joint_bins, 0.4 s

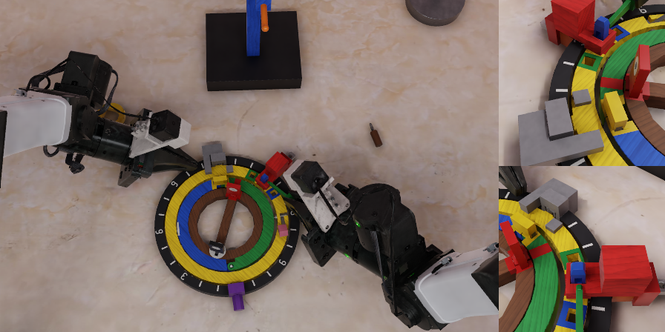R joints 38 100 18 51 -9 -6, 275 -67 40, 59 63 -50, 73 -68 1, 10. L joints -11 122 66 -24 61 79, 338 91 29, -8 -87 -49, -100 10 -1, 0. Camera -6 -1 845, 39 0 -92, 0 -100 0

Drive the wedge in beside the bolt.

128 129 129 128 128 128 0 128 128 128 128 128 129 0
